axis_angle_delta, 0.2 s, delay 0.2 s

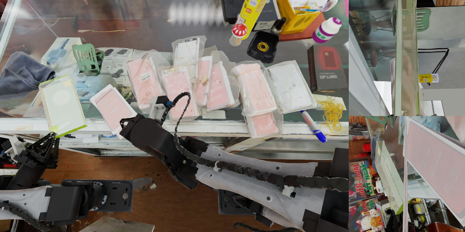R 195 144 92, 48 75 -45, -25 -38 -89, 3. L 163 369 36, 93 -37 -1, -1 -3 100, 19. Camera 68 0 558, 30 1 -95, 2 -100 -1

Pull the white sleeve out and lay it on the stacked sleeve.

right position: 0.2 1.9 1.6; rotation: 0.77 -0.01 -0.63 11.0; gripper: 0.0
left position: 0.1 -0.1 -1.7; rotation: -0.90 0.15 0.40 2.1; gripper: 0.0
